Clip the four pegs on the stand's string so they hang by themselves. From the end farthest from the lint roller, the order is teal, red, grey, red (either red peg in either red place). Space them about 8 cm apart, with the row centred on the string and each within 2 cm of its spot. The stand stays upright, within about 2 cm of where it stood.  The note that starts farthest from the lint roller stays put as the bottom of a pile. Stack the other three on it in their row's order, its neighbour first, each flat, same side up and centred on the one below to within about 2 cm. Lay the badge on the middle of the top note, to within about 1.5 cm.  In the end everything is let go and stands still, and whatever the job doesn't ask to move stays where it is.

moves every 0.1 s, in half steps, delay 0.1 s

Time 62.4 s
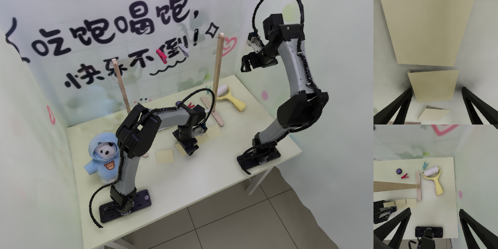C554 R571648430483589543593501536093 L500721372496600499556502417089

L502510510
L502510510
L502510510
L502510510
L502510510
L502510510504498499466
L502510510504498499466
L500510510504498501481
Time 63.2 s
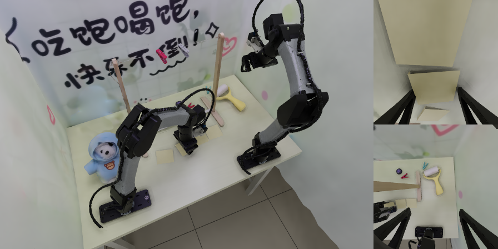C554 R571648430483589543593501536093 L501721371497600499556501417071

L498510511504498501490
L498510511504498501490
L498510511504498501490
L497492507
L496474503
L492444501506502501490
L491416504508508499490
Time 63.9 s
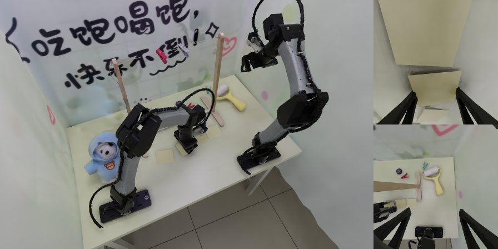C554 R571648430483589543593501536093 L501721371497600499556501417067

L475406498509520494490
L465402498512532490490
L441426486511538494490
L421456470506540499490
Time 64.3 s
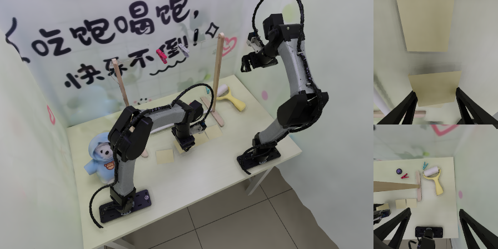C554 R571648430483589543593501536093 L497711370499600501549502413067

L433476469502534502490
L436486471502534502490
L441488478504534499490
L445490479506532499490
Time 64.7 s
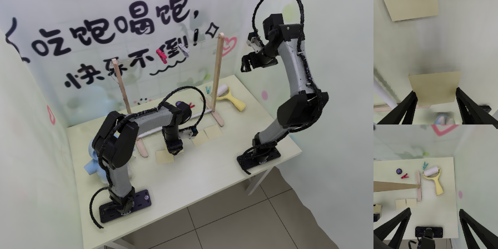C554 R571648430483589543593501536093 L485711364497600499534500406067

L459498489508528497490
L477506498509524496490
L484512503509518496490
L489508508511514494490
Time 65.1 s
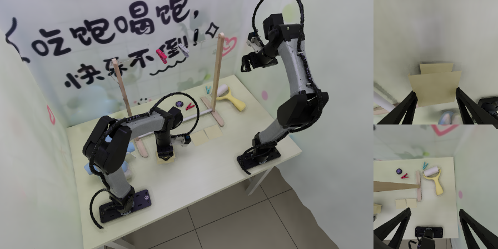C554 R571648430483589543593501536093 L477714359496600497522498402067

L494498513511510494490
L499494516513506494490
L503494518511504494490
L505498515511502494490
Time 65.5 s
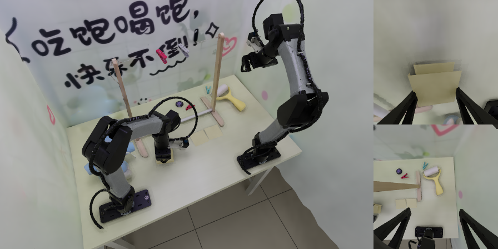C554 R571648430483589543593501536093 L476717358496600498517499401067

L505498515509500496490
L502500514509500496490
L502500514508500497490
L502498510506500497490
